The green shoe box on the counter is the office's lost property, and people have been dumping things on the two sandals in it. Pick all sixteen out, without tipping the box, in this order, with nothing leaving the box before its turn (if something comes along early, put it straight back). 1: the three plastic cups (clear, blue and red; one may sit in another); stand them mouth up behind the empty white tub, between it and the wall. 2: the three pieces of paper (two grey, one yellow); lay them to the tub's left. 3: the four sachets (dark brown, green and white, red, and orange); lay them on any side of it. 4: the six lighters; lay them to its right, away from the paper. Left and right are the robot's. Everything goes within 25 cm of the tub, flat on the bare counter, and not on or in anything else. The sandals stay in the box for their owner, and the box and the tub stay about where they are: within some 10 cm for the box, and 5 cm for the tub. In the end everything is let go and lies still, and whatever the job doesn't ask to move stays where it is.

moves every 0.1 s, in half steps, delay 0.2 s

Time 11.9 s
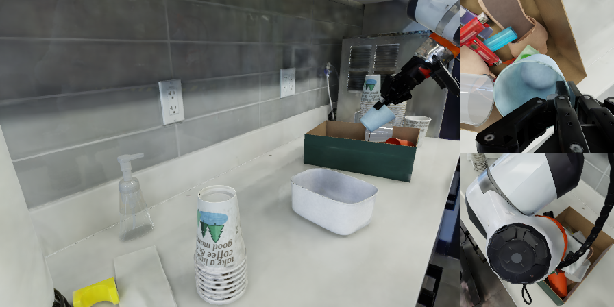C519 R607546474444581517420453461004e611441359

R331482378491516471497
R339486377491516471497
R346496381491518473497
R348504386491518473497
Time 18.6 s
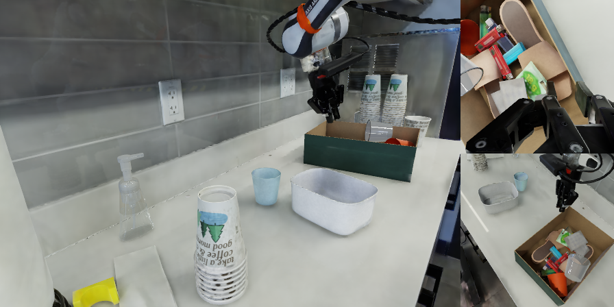C519 R585554481543590498419538454024e586459371

R618498633490480421500
R615498629490480423500
R596500613491482433500
R576504595492484442500
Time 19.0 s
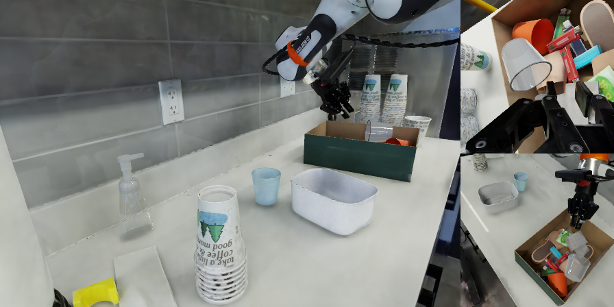C519 R607552499576565501446564445024e582482384

R541504566494490460500
R516504543496492476500e530618535
R500502524497494486500e522578520
R495500513497496490500
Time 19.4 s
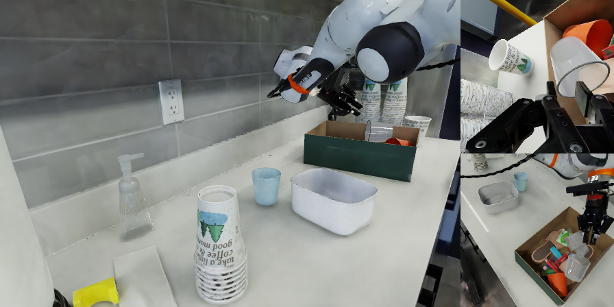C519 R614553507586551502459571442024e583497390

R497500506497498494500
R500500504497498494500e509530507
R501502508498496496500
R495498509
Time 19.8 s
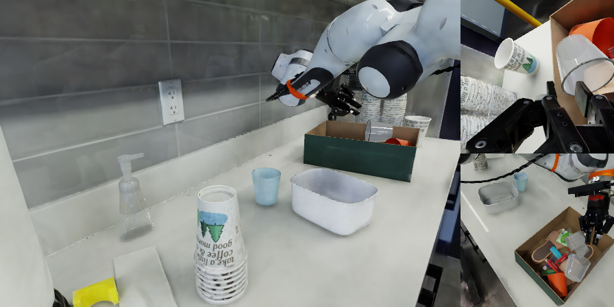C519 R615554508587549502461571441024e585504392

R491492507
R488490505
R492492503
R496496500
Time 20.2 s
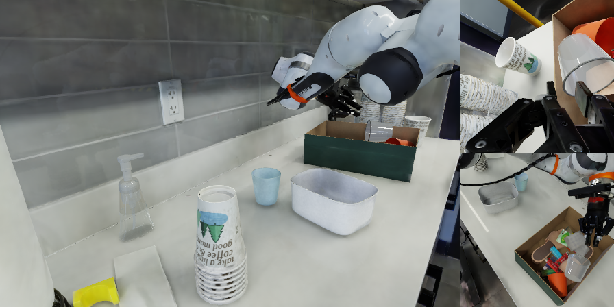C519 R614553509588548503463571440024e586505393

hold
R502504498
R502504498
R502504498
